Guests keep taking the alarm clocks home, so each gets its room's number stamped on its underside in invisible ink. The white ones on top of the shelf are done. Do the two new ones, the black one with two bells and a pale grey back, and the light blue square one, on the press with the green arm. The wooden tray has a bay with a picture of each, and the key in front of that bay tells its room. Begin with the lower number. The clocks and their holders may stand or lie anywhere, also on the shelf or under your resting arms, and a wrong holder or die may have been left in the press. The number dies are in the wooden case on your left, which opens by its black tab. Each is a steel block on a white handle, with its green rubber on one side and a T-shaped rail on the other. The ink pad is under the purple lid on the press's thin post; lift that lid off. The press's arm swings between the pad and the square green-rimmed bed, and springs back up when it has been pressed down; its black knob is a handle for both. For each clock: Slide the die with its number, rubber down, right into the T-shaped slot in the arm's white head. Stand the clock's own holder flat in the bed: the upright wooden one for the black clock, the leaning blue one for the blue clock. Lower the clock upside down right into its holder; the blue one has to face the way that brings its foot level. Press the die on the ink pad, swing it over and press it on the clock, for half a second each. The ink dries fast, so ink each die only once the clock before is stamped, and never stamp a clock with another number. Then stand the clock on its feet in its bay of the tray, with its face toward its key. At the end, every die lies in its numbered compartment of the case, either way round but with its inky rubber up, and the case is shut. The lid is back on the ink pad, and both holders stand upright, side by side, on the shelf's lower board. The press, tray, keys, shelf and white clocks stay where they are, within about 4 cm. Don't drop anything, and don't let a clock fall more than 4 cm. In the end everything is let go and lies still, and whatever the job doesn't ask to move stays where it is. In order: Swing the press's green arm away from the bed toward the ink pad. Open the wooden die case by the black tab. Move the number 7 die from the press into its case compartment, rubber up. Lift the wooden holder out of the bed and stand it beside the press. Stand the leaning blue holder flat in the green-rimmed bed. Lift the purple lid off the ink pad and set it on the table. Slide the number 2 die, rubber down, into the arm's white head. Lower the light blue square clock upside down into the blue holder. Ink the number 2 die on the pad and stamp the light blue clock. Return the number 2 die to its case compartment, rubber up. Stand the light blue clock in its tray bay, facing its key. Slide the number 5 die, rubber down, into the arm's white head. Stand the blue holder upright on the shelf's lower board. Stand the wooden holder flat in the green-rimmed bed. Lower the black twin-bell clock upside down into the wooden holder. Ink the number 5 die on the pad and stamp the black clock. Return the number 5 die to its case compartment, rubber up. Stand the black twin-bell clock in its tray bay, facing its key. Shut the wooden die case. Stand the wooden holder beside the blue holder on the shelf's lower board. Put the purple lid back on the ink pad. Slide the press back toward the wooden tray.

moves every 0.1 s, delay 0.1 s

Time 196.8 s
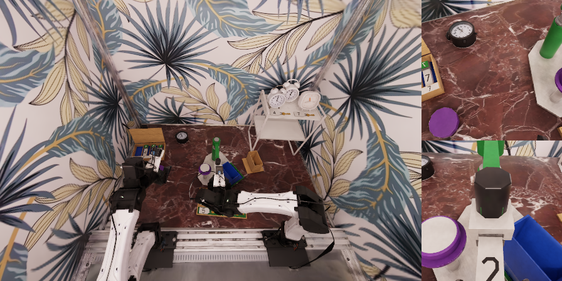C552 R518680336497544590600498505040 L453662333527556579594503466060

hold
R500495483
R500490467
R518475465494499500500
R538463473489500499500
R567466486482501498500
R581473492475501499500
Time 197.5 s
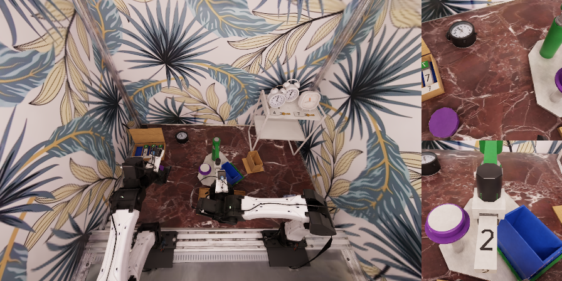C552 R524670327494549587600501506040 L453662333527556579594503466060

R588493493470500497507
R588513489467497493507
R584529485465493491510
R579534482464491492507
R575536481464489494509
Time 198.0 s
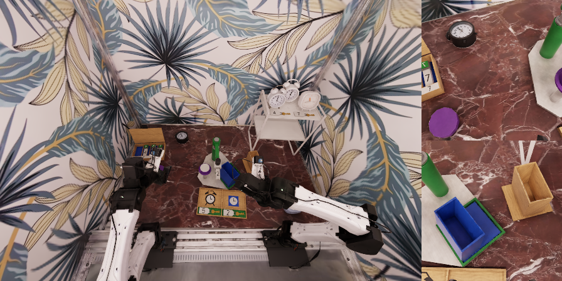C552 R561667329500573568600505495052 L453662333527556579594503466060

R570537480464487496506
R565539479464484498507
R560538479465482501500
R555537480466480504500
R551536482468479506500
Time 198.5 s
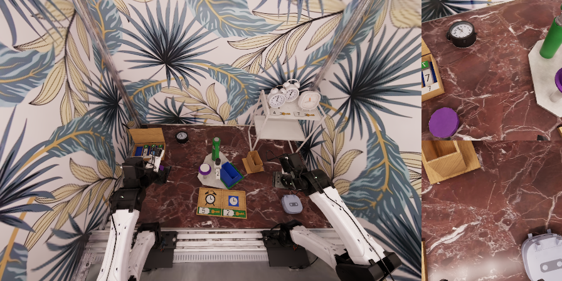C552 R598678326508594534599497486061 L453662333527556579594503466060

R549535486470478508500
R550531490473479509500
R534530495482482509500
R518529499491484508500
R500521501498486506500
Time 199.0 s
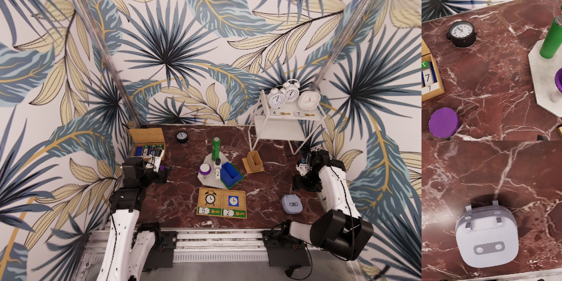C552 R621694322502600498600498497061 L453662333527556579594503466060

R493514501500490506500
R492507501501494506500
R492504500501496506500
R491504499501497506500
R490504499500498506500
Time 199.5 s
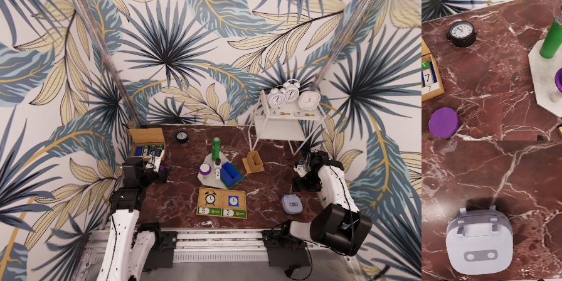C552 R621695322501600498600499503061 L453662333527556579594503466060

R491504498500498505500
R493503499500499504500
R496502499
R498501500
hold
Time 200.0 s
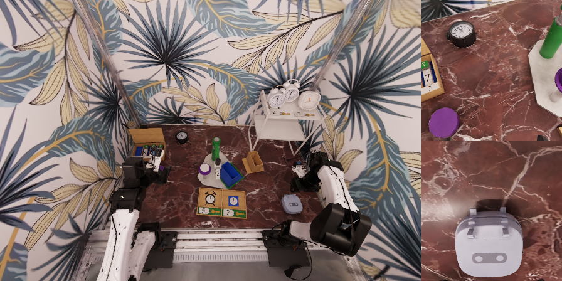C552 R619696323497600498600503505061 L453662333527556579594503466060

hold
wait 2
R500510499500499500500
R499520498
R498527498500497499500
R499526501501497499500
